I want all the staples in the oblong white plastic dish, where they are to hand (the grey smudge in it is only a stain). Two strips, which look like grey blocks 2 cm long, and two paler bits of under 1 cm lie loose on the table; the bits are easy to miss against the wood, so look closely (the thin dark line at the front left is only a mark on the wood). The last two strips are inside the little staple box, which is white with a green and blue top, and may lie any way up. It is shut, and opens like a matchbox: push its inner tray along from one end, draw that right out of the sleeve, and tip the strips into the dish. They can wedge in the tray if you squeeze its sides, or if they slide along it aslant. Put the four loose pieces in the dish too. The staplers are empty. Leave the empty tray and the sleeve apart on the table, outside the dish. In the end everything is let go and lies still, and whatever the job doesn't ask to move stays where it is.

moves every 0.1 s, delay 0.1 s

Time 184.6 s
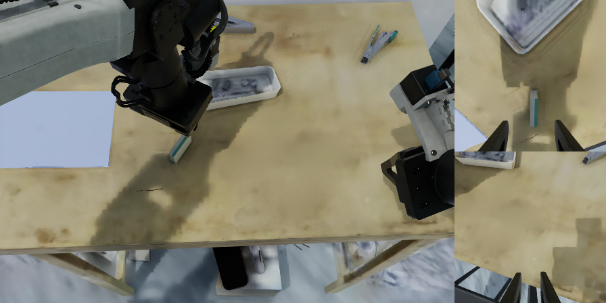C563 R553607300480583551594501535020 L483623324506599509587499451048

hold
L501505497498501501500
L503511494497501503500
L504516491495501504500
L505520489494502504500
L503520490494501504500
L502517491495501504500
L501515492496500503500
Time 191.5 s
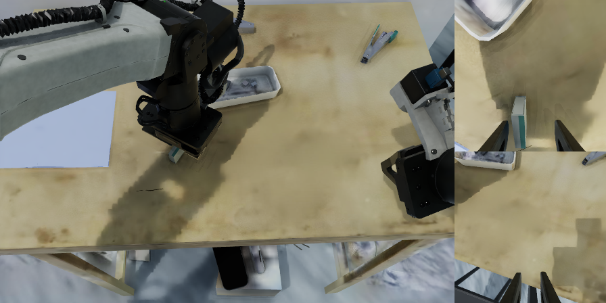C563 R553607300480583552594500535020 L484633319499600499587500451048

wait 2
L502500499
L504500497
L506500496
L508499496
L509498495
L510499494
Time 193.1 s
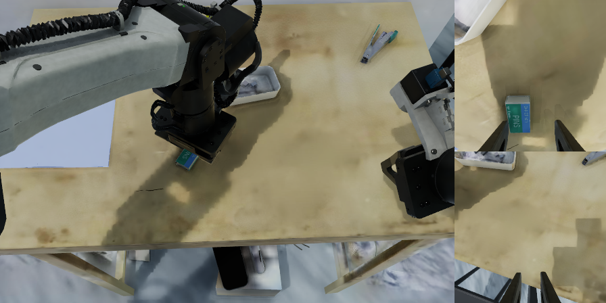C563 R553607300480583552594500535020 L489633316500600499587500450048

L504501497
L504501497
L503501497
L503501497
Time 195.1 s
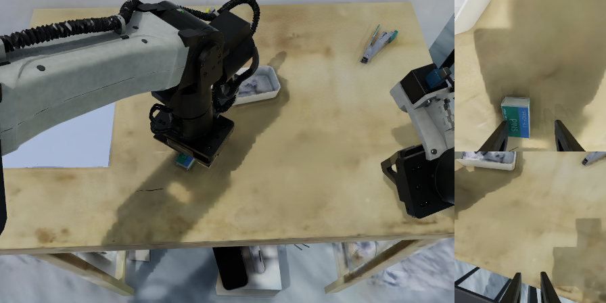C563 R553607300480583552594500535020 L488634316499600497586499449048

L491510506
L491510505
L491510505
L491510506
L491511505
L491511505
L491511506
L491510506
L491510505
L491510506
L491511506
L496501504502501499500
L501491502503501498500
L499490506506501497500
L497489511508501495500
L494490514507501496500
L492490515506501496500
L493490515506501497500
L495490513506501497500
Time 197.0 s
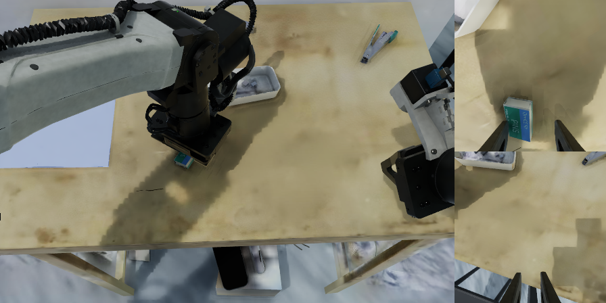C563 R553607300480583552594500535020 L487634317500600499586499450048

L499490510506502497500
L500490509506502497500
L500490509506502497500
L500490508505502497500
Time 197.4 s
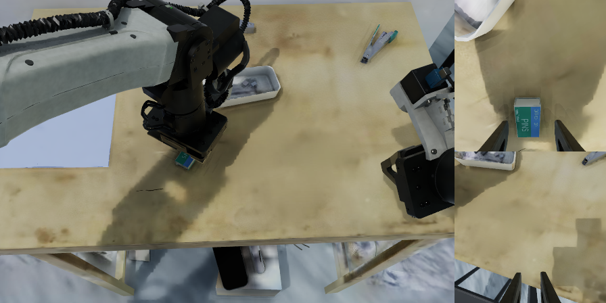C563 R553607300480583552594500535020 L486634318501600499586499450048

L500490507505502498500
L499491505504501498500
L499494504
L499498502
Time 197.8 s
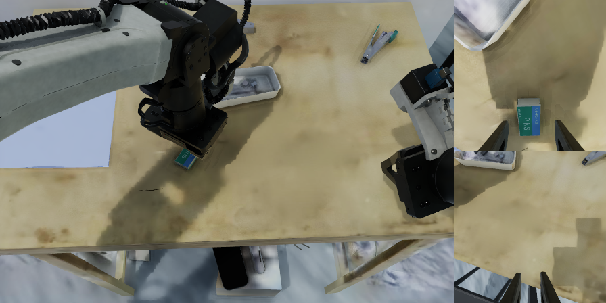C563 R553607300480583552594500535020 L487632319503600503585499448048

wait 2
L499502499
L499502499
L500502499
L500501499
hold
L499505498499499501500
L499510497498498502500
L498514496497498502500
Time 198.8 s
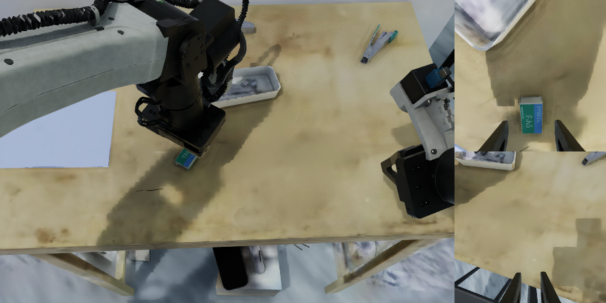C563 R553607300480583552594500535020 L486632319503600503585499448048

L498517496496498503500
L498519496495498503500
L498520496495498503500
L499519496495498503500
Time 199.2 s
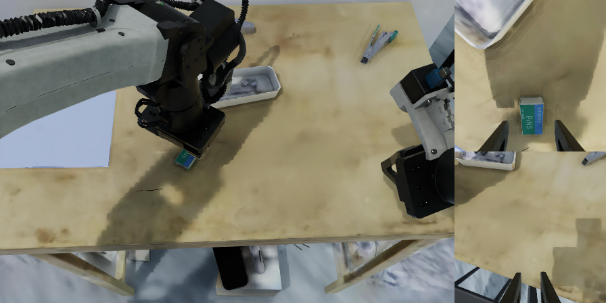C563 R553607300480583552594500535020 L486633319502600503585499448048

L499517497496498503500
L499515497497498502500
L499514497497498502500
L499514497497498502500
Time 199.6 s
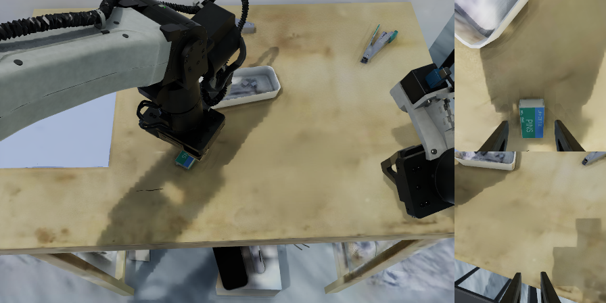C563 R553607300480583552594500535020 L486634319502600502585500448048

L499514497496498502500
L499512497497499502500
L500508498
L501502499
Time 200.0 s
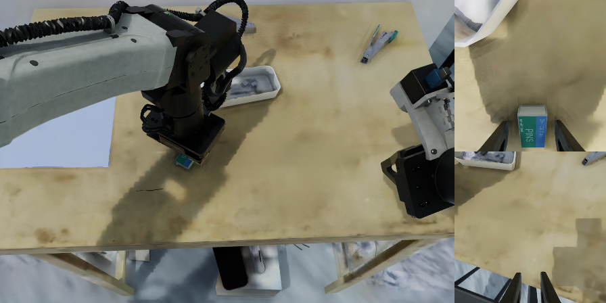C563 R553607300480583552594500535020 L485637318500600499586500449048

hold
hold
L500499500500500500495
L500499501500500500495
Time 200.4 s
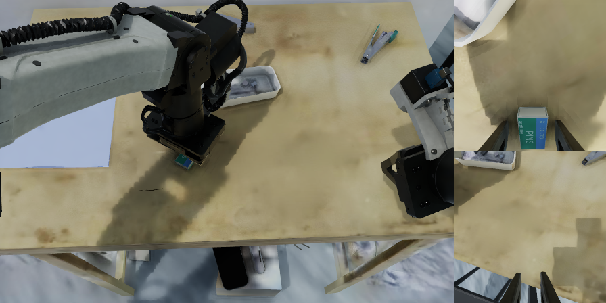C563 R553607300480583552594500535020 L485637318500600499586500449047

L500499500500500500494
L500499500500500500494
L500499500500500500494
L500499500500500500494
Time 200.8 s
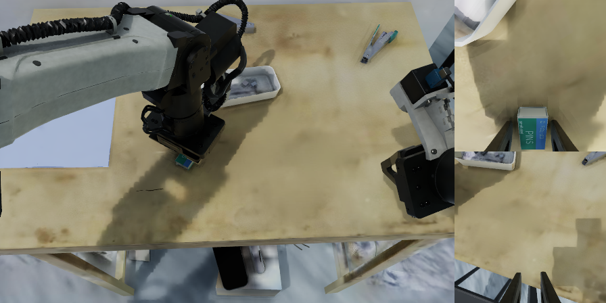C563 R553607300480583552594500535020 L485637318500600499586500449039

L500499500500500500494
L500499500500500500494
L500500500500500500494
L500500500500500500494
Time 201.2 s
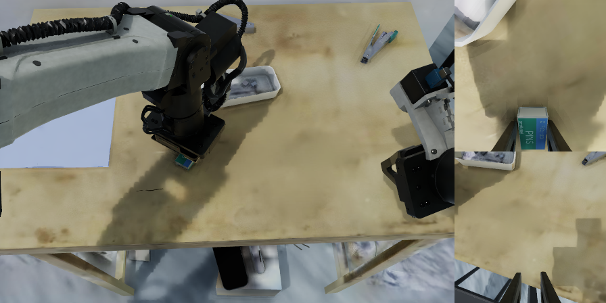C563 R553607300480583552594500535020 L485637318500600499586500449030

L500500500500500500494
L500500500500500500494
L500499500500500500494
L500499500500500500495
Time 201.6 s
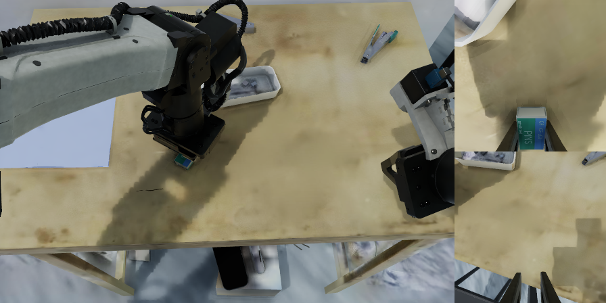C563 R553607300480583552594500535020 L485637318500600499586500449025

L500499500500500500495
L500499500500500500507
hold
hold
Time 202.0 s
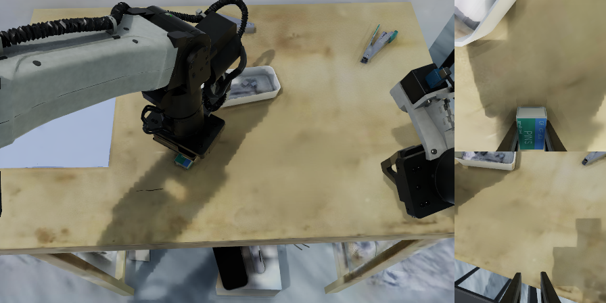C563 R553607300480583552594500535020 L485637318500600499586500449025

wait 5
L501493501501500499500
L502487503503500498500
L505475504507500495500
L507464506512501492500
L511455506521501488500
L514451506529501484500
L520453506536501481500
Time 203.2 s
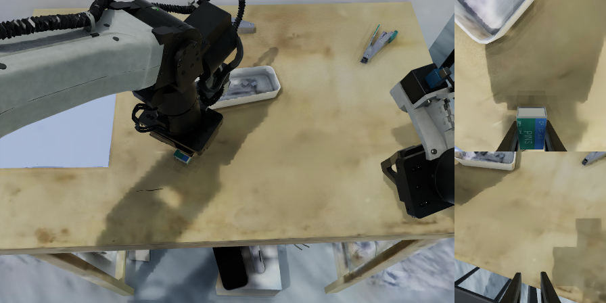C563 R553607300480583552594500535020 L485629317506599510586500450025

L527456508541501477500
R496500499504499502500 L532455513543497471500
R492499498508499504500 L535451517543493465500
R486497497515498508500 L538449519535486458500
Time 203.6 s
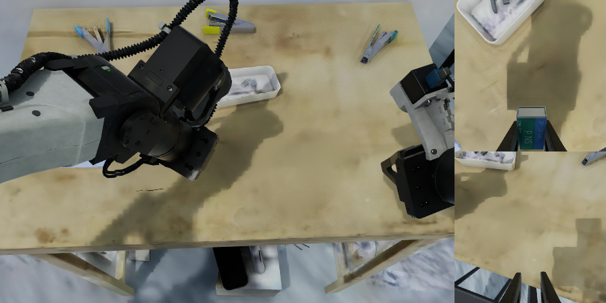C563 R553607300480583552594501535020 L488624313521591536586501448025

R481493498520498512500 L539447519526481452500
R475488501526498518500 L537448516514478448500
R471484505529499522500 L534450512504477447500
R469481506531498526500 L533452507496478446500
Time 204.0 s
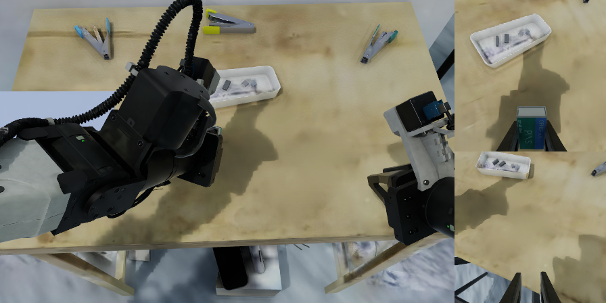C563 R547610296468570564591505541020 L496618316541571558591474467025

R467476507531498529500 L533454502492481445500
R468471508530499531500 L532457497489484447500
R469467507529498532500 L530459495488487449500
R471463508528499533500 L528458495488490452500
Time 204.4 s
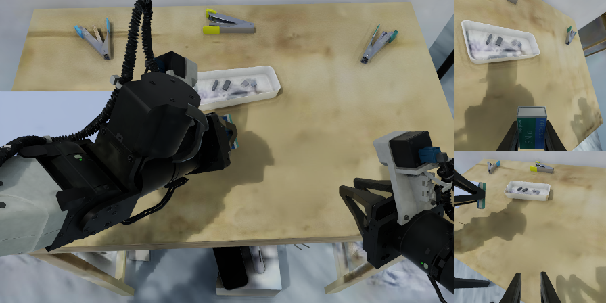C563 R538612294453549573587513547020 L501614316553560560579440490025

R473462508526499533500 L526459495489492455500
R473461511524498531500 L524462494490494460500
R473458514523498530500 L522464494491496464500
R475451519522499527500 L519468493493498469500
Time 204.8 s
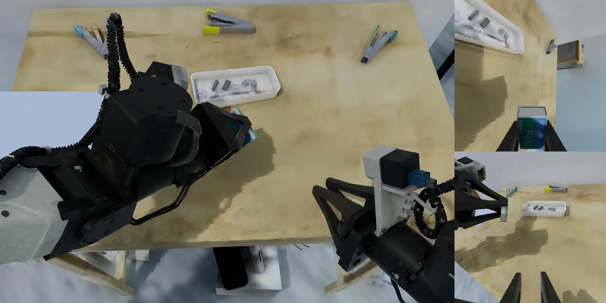C563 R530613296443530577582524551020 L506609315564549560554416511025

R476451521520500524500 L517472493494499473500
R480449520518500521500 L514476493496501477500
R482448519517500518500 L513479493498502481500
R487457514514500514500 L511482494501503486500
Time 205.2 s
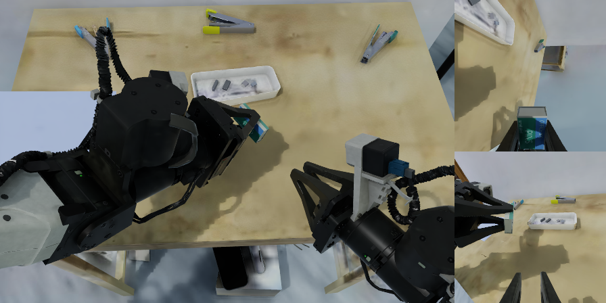C563 R524610302440516579579529554020 L509606315569541559535409522025

R492473510509500509500 L509484495503503489500
R496481505506500506500 L508486495504503492500
R498483503505500506500 L507488495504503493500
R498484501505500505500 L507489495504504494500
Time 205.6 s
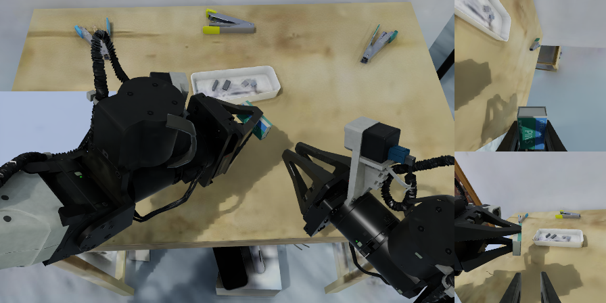C563 R521605305440508579577530556020 L510604314571539559529408525025

R498485501505500505500 L506489495505504494500
R499486501504500505500 L506489496505503495500
R499486501504500505500 L505489498504502495500
R499488501504500504500 L504489500504501496500
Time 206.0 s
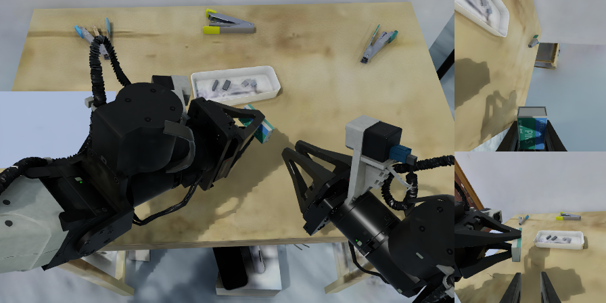C563 R521604305440506579577531556020 L511604313573536557528407523025

R499491501503500503500 L502492501503501497500
R500495501 L500496501
hold
hold
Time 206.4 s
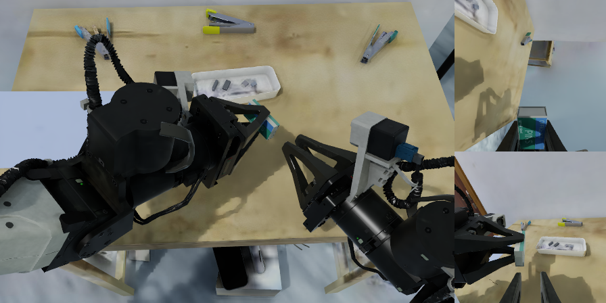C563 R520601305439501580576531557020 L512601313576532557524405520026

L498502501
L498502501
R500502499 L499501501
hold
hold
R501502500
R501502500
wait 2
L502501498
L504502496500501501500
L505502496
L507503494500502501500
L506503495
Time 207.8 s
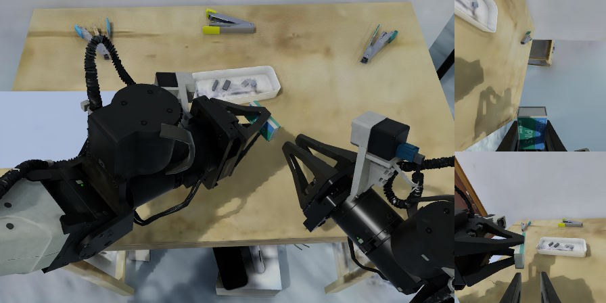C563 R520601305439501580576531557020 L513601312576532557525405520026

L504502497
L503501498
L502500498
L502500498
L502500499
L502500499
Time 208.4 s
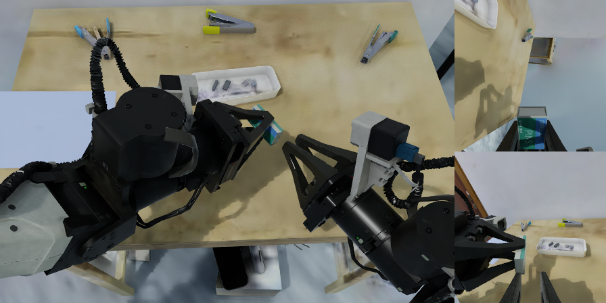C563 R520601305439501580576531557020 L513602311576532556526405520026

hold
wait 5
L502499499
L504499497500501500500
L505499495
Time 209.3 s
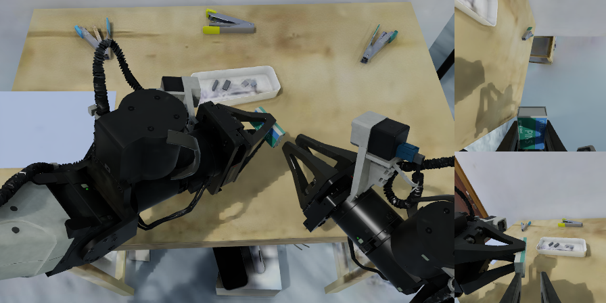C563 R520601305439501580576531557020 L514602311577533555526405520026

L505499495500501500500
L505499495500501500500
L504499496500501500500
L505499494
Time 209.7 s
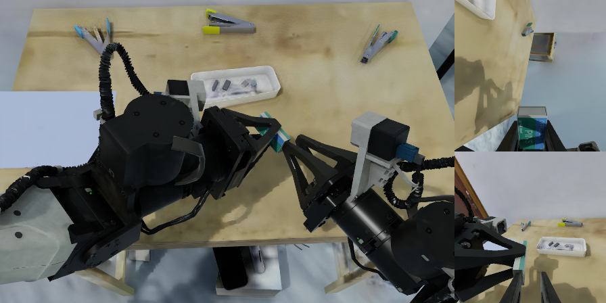C563 R521601305439502580576531557020 L516602309578533554527405519026

L506498493500502500500
L507499492500503500500
L507498491500503499500
L508498491500504499500
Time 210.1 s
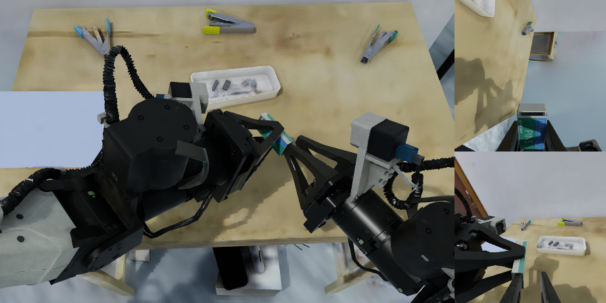C563 R521602305439502580576531557020 L516602308578533554527406519026

L509498489500504499500
R499498500 L507498491499504499500
R499498500 L507498491499504499500
R499497501 L506498493499503499500
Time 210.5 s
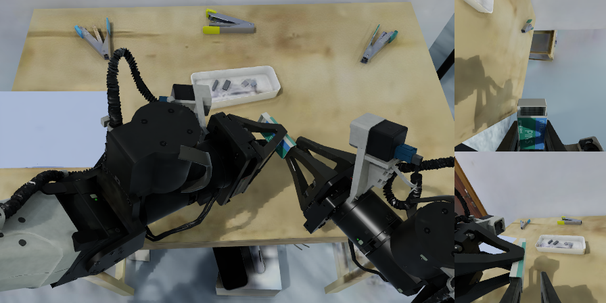C563 R521602305439503580576531557020 L517602307578533553527406518026

R500497501 L506499493499503499500
R500497501 L506498493499503499500
R499497501 L505498493499503499500
R499497500 L505499494499503499500
R499497500 L505499494499503499500
R500497501 L505499494499503499500
R500497501 L504498495499503499500
R500497501 L504499495
R500497501 L504499495
R500497501 L504499495
R499497500 L504499495
R499497500 L504499496
R500497500 L503499496
R500497501 L503499496
R500498501 L503499496
R499498500 L503499496
R499498500 L503499496
L502500496
L502500496
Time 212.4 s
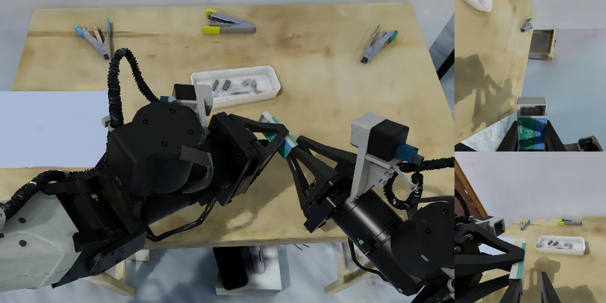C563 R521602305440502580576531557020 L518602307578532553527405518026

L502500496
L502500496
L502501496
R502499496 L502500496500502500509
R505499493 L502501496
R511499486 L502500496
R515499480 L501501497
R519497476497499496500
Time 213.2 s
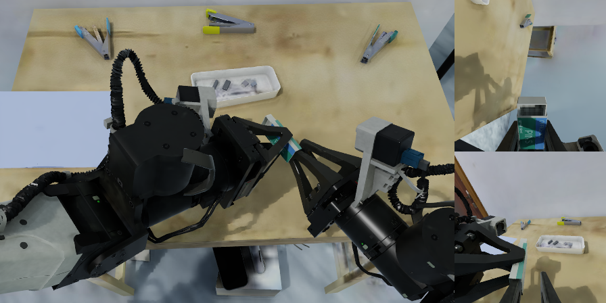C563 R522601303439502580576531557020 L519602305580532550527405518026

R520495476494499491500 L494503507500497501500
R516493484488497484500 L489505513507495506500
R509498492483495478500 L483514517513494514500
R502502501476493473500 L480522517522495522500
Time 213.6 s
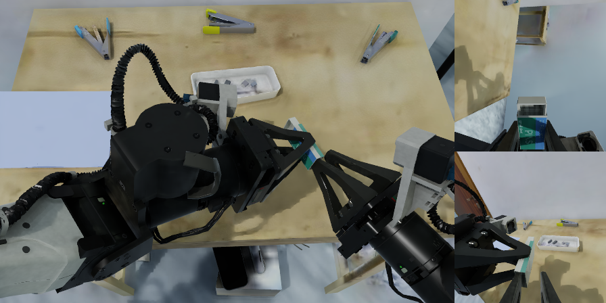C563 R528594296438509578576529558020 L524596301587525543522403510026

R500497503474491472500 L479523517529497527500
R502490500475490476500 L482523513535500531500
R503483499478490480500 L484524509537503534500
R503482499480491484500 L485525506538504536500
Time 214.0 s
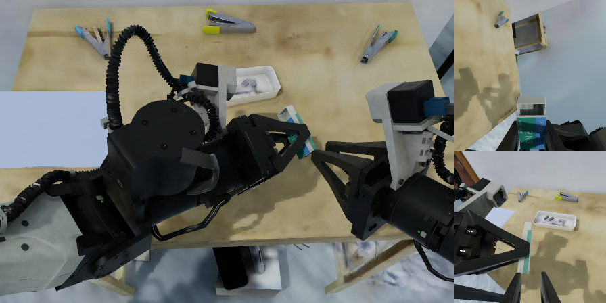C563 R527586301439538569579525556020 L523598302584528547541411480026

R504506490473489482500 L484516511541504532500
R506524484469489482500 L483510516543503530500
R508523481470489484500 L483507518544502529500
R505520481473490487500 L484505518544502529500
